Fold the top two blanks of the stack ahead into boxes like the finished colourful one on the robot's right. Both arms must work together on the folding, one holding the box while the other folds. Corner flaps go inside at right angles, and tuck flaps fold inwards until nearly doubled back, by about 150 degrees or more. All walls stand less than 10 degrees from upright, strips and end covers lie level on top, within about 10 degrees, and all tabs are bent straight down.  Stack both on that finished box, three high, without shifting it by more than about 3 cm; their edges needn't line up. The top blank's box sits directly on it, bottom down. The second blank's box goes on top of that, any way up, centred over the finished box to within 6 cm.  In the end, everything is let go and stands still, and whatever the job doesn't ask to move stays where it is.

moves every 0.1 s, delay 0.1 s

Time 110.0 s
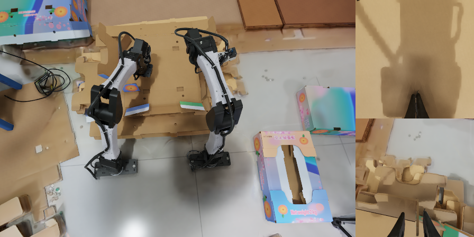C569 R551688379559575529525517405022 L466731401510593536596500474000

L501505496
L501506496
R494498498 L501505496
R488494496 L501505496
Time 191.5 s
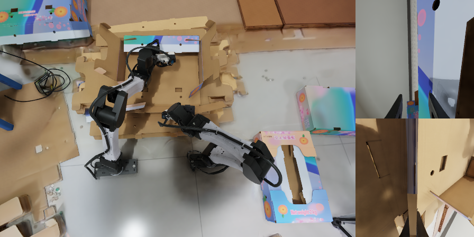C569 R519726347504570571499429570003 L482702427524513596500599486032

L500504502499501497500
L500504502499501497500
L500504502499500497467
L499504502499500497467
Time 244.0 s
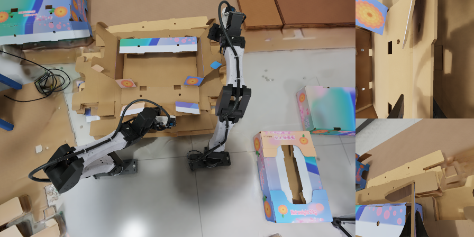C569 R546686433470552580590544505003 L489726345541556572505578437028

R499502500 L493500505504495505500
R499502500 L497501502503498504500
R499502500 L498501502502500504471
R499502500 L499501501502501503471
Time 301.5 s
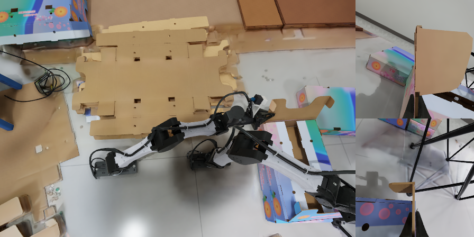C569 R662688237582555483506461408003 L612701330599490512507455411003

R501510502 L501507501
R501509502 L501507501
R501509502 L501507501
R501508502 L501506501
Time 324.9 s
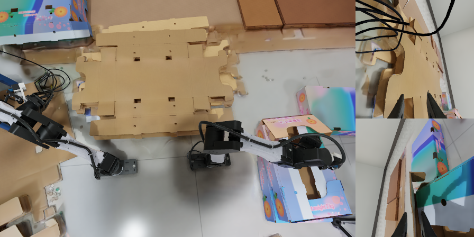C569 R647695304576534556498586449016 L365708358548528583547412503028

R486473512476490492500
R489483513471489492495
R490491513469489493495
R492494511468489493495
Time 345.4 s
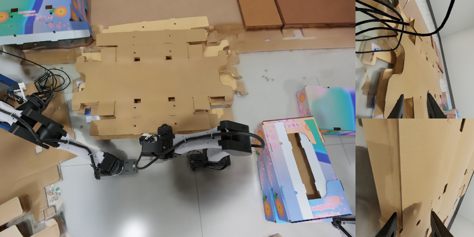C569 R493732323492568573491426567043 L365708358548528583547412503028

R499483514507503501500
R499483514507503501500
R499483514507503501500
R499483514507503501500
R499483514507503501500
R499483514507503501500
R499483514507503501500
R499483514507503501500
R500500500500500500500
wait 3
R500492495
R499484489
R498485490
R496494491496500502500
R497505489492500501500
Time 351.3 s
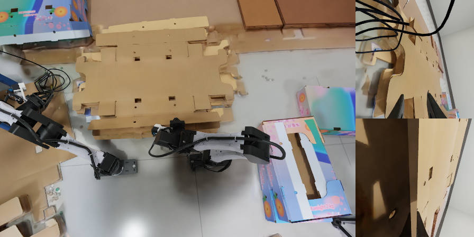C569 R506728334493555583496416555003 L365709358549529583547412503028

R498482501 L498538501494505498500
R497482501 L499533501495504499500
R495484502 L500521501497503501500
R495484502501501503498 L501518501497503501500
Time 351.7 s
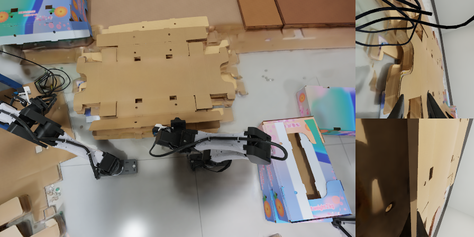C569 R507726334494556583494417555003 L364717358551531580545411505028

R495484502 L502519501497503499500
R495484502501501503498 L502522501496504498500
R495484502501501503498 L501523501496504498500
R495484502501501504498 L501521501497503499500
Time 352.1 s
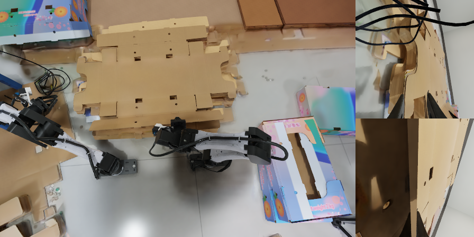C569 R507725334495556583492417555003 L364721357552532579545411506028

R495484502501501504498 L500517501498503500500
R495483502501501504498 L501516502498503500500
R494484502501501505498 L501515502498503500500
R494486502501501505498 L501512501498503500500
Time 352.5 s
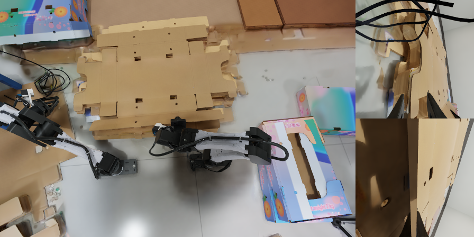C569 R508723334495556583492417556003 L364724357553533578545411507028

R494487502501501505498 L500510501
R494487501501501505498 L500509502
R494487501501501505498 L501509502
R494489501501501505498 L501509502
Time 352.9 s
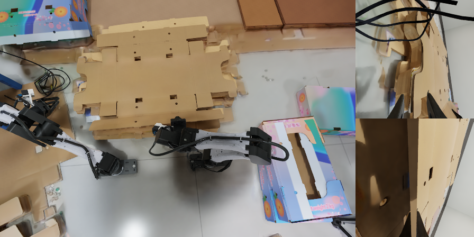C569 R507722334495556583492417556003 L363724357554534577546411507028

R496492501501501504498 L501507501
R498496501 L502504501
R499498500 L501501501
R500498500
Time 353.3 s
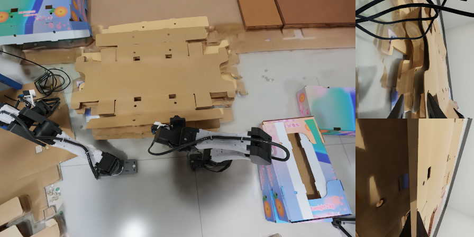C569 R506720334493556583494417555003 L364726357555534576545411508028

hold
hold
hold
hold
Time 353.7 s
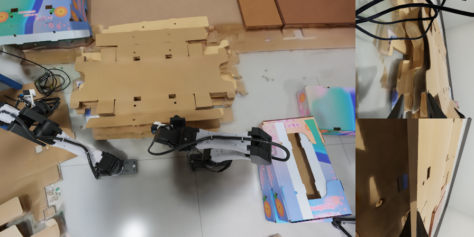C569 R506720334493556583495417555003 L364726357555534576546411507028

hold
L508500500
L516499500501500499500
L524498500
L527489500
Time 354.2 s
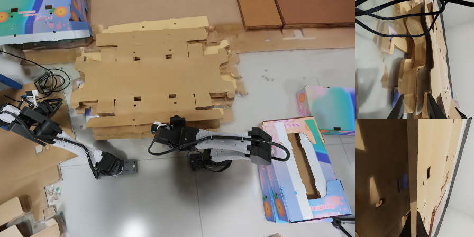C569 R506720334493556583495417555003 L366730358556534575544411507028

L526481501503499500500
L525479502503498499500
L524483506502498499500
L524485509501498498500
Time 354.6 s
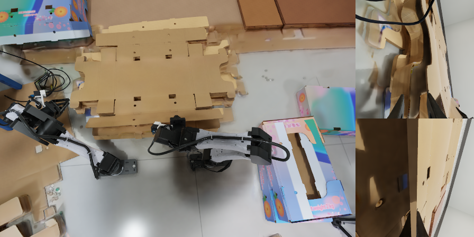C569 R506720334493556583495417555003 L374730358557534575546411506028

L525483510500498497500
R498501500 L527481510500498495500
R496502499 L525475506499499494500
R495502499 L522471503498500493500
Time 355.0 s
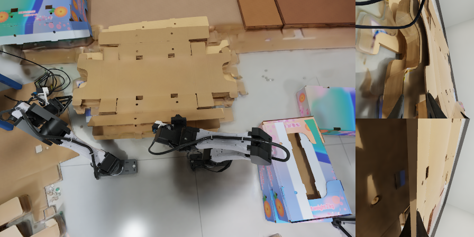C569 R508719335496554584495416554003 L377728362554534577548413504028

R495503498498498501498 L522474504498501494500
R495503497498498501498 L520480506499501497500
R495504497498497500498 L520483507
R496504497498497500498 L519486505
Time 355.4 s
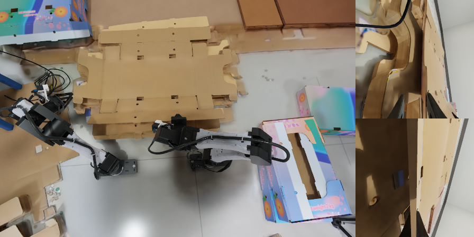C569 R508719336496553585497415553003 L380723363555532577545411506028

R497504497498497499498 L519489503499501496500
R499504497498498498498 L519490503499501496500
R499503497499498498498 L520491504499501497500
R499503498 L521490505499501497500
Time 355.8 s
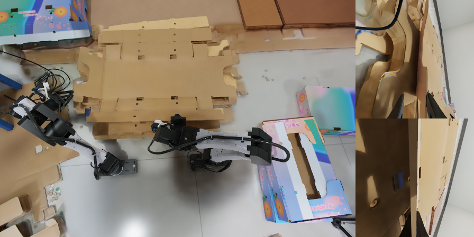C569 R507719336495553584498415553003 L381721364555532577544410506028

R500503498 L521491504499502497500
R500503498499498498498 L519494502498502497500
R501503499499499498498 L517496501498502498500
R501503499499499497498 L517497500499502498500
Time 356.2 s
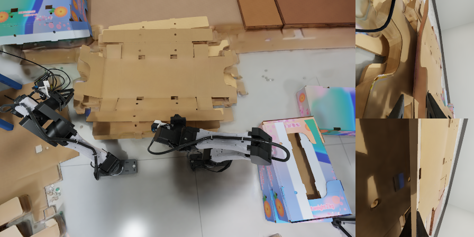C569 R507719335494553584498416553003 L382719366555531578542410506028

R501503499 L516497500
R501503499 L516497500
R501503499 L514500500498502499500
R501503499 L510504500497502500471
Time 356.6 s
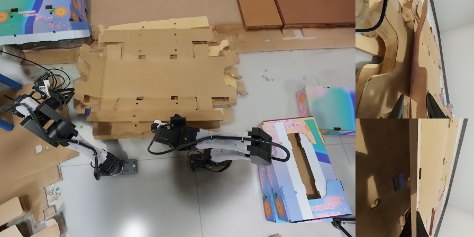C569 R507719335494554584498416554003 L384717366555529578542409504028

R501502499 L508507499497502499471
R501502499 L507510499496502500491
L507512499495502501500
L507512499495502501500
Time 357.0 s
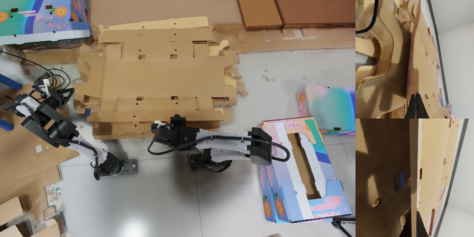C569 R507719335494554584498416554003 L384715366555527579541409502000

L507512498495502501500
L507512498495502501500
L506512498495502501500
L506511498496502500500
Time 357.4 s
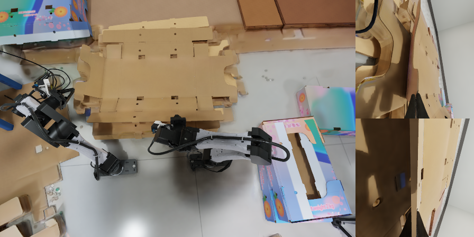C569 R507719335494554584497416554003 L385715366555527579542409502000

L506511498496502500500
L506511499496502500500
L506511499496502500500
L506511499496502500500
L506511499496502500500
L506511499496502500500
L506511499496502500500
L506511499496502500500
L506511498496502500500
L506511499496502500500
L506511499496502500500
L506511499496501500500
R504503504499500501498 L500503493496501500518
R509507507498499502498 L495495487495502500518
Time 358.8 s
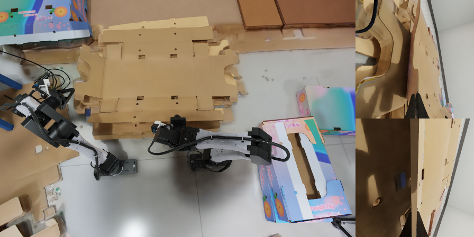C569 R507720335494554584496416554003 L385715366556527578541409502002

R512512508497499502498 L488489484496502502531
R514513508497500503498 L476490487502501508520
R513511507 L472489491506499509509
R515511508 L473491493507497508500
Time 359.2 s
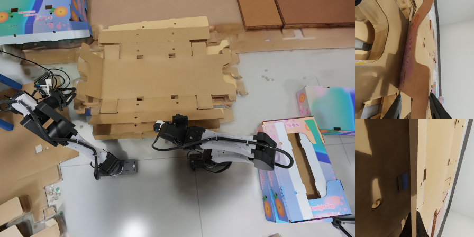C569 R508722337490557581496418557003 L388712362561532572537408509035

R516512508499503500498 L477494496506496506500
R516512508498503500498 L480496497505496503500
R514510506499503500498 L481496498504496502500
R515509506499504500498 L481496498504495502500
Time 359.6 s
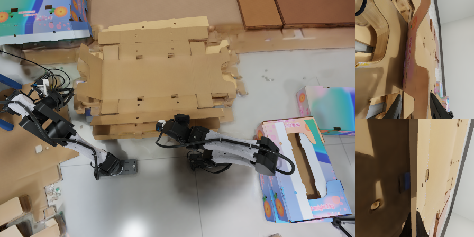C569 R510724338487559580495419559003 L386711361561532572541409506035

R516509507500505500498 L481496498504495502500
R516510508500505501498 L485496498503496501500
R517510508500506501498 L490497500503498500500
R516508508500506501498 L495498501
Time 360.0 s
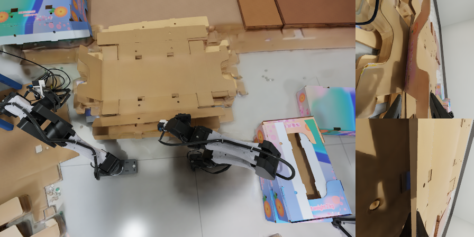C569 R511726339485560578494420560003 L382711360558532575542410506035

R515506506501507501498 L498498501
R513504506501508502498 L500498500
R513504505501508502498
R512503505501508502498
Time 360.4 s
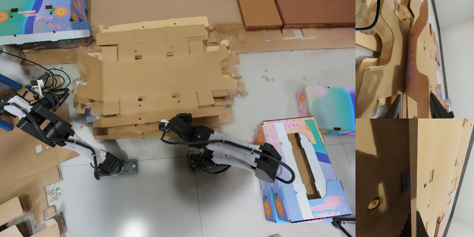C569 R512726340484561578493421561003 L381710361558531576543410505035

R512503505502508502498
R512503505502508502498
R512502505502508502498
R511500505502508502498
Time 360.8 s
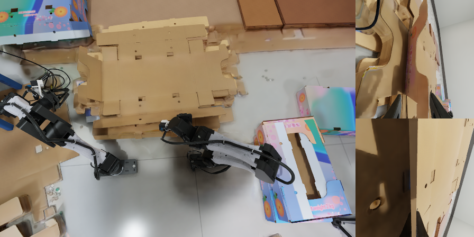C569 R512727340484561577493421561003 L381710361558531576542409505035

R509498505502508502498
R508498504502507502498
R506497503502506502498
R503497502502504502498
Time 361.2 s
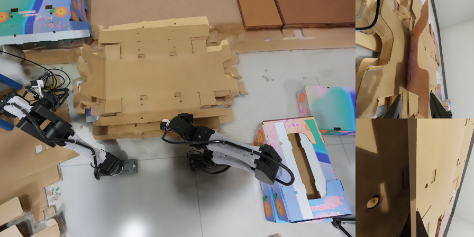C569 R514728340487561578495421561003 L381710361558531576542409505035

R500497501
R499498500
R497498500
R497499499
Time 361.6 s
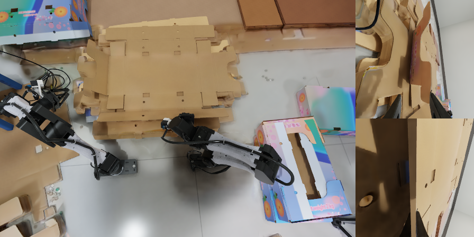C569 R515728341490559580498420559003 L381710361558531576542409505035

R497499499
R497499499
R497499499
R497500499
R497500499
R497500500
R498500500 L511495500501500511500
R498499500 L522491499502500522500
R497499499 L536483497500500527500
R497500499 L543477497498501528500
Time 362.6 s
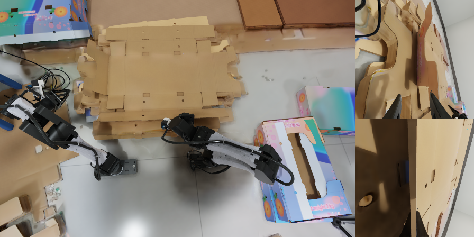C569 R515728341490559580498420559003 L382711361551536578558418500035

L542492508496500520500
L537511517494498513500
L529522519492496503500
L521523515491495497500
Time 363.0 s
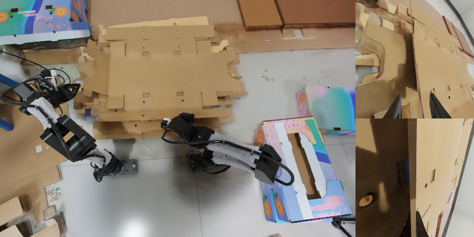C569 R515728341490559580498420559003 L394706366542546578579439494035

L515517513493495496494
L514514514495496497494
L515515515495497498494
L515517515495498497500
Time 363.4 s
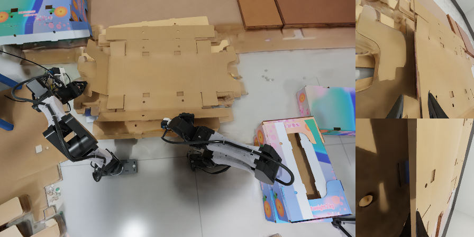C569 R515728341490559580498420559003 L398711372540548578579438498030

L511516509495498497500
L508515503495498497500
L505512500496498498500
L505509500497498498500
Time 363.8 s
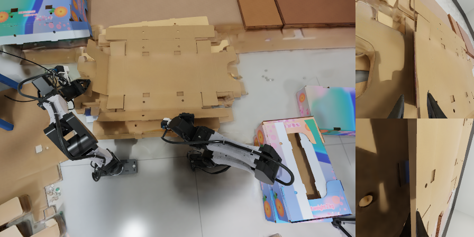C569 R515728341490559580498420559003 L400713375540549577578437499028

L505509500497499499471
L506509499497499499471
L504506500498499499492
L502504499
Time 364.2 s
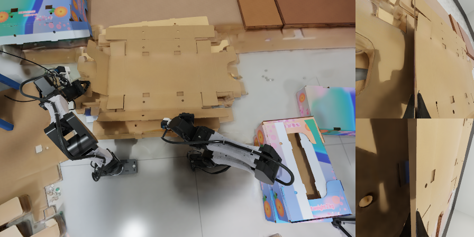C569 R515728341490559580498420559003 L401714375540550577577436501003

L502503499
L502503499
L502503499
L501503499
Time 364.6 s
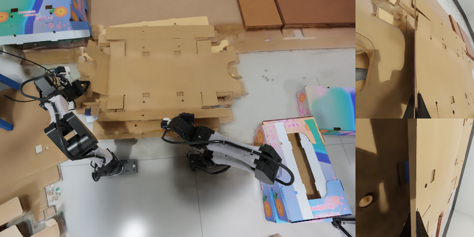C569 R515728341490559580498420559003 L401714375540549577577436501003

L502503499
L502503499
L502503499
L502503499
L501503499
L502503499
L501503499
L501503499
L501503499
L502503499
L501503499
L505493499498500504498
L508484498498500508498
L512474498499500511498
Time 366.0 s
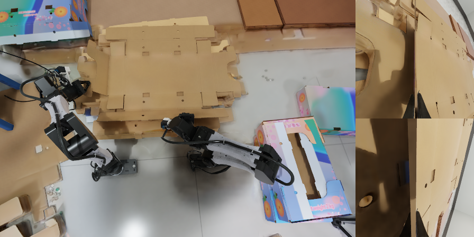C569 R515728341490559580498420559003 L402714375539550577578437502003

L513468498500499511498
L515464498501499509498
L518462498501499508498
L521461499501499507498
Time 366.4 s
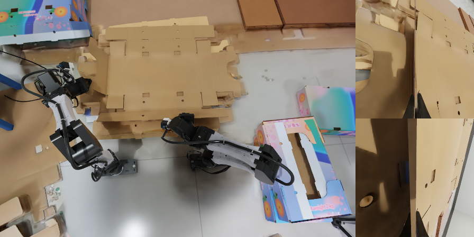C569 R515728341490559580498420560003 L405708375530557576587451503003

L524462499501499506498
L519470499
L514478499501500497498
L510483499501500494498
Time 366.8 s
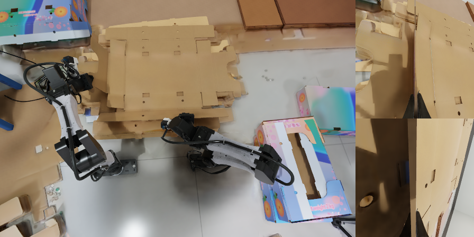C569 R515728341490559580498420560003 L409702375522561576592462504003

L509484500502500493498
L509485500502500493498
L509485499502500493498
L508486500502500494498
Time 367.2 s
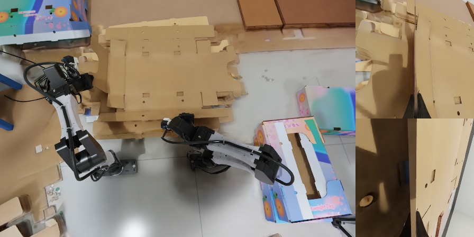C569 R515728341490559580498420559003 L410701375522561576592462504003

L507488500501500494498
L505493501501500495498
L503497501
L502502500
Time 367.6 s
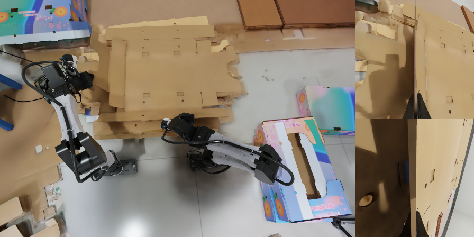C569 R515728341490559580498420559003 L412698374524560577591458504003

L501503500
L501503500
L501504500
L501504500
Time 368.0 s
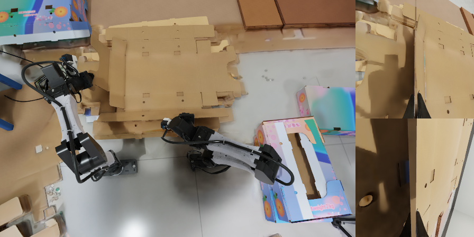C569 R515728341490559580498420559003 L412697374525559577590456504003

L500504500
L500504500
L500504500
L500504500
R500499502 L504499502
R500499503 L507493503
R500499505 L510491504499501498498
R499499505 L510492505
R499500505 L509494505500501500498
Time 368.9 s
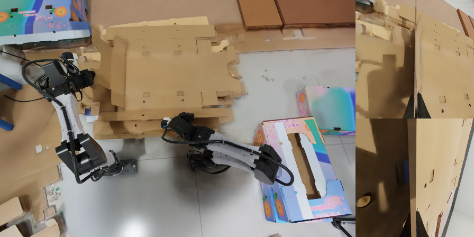C569 R515727341490559580498419559003 L415694375527558577588453504003

R499500505 L508496505500500501498
R499500505 L507498504
R499500505 L506500504499499503498
R499500506 L504501505499499504498
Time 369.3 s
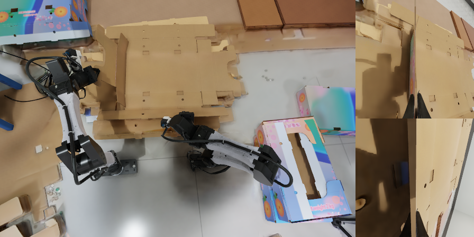C569 R515727343489559580499419559003 L421691377532556577585448502003

R500500506 L502502505499499505498
R500500506 L501502506500498506498
R501499506 L504502506500498504498
R500500505 L502503505500498503498
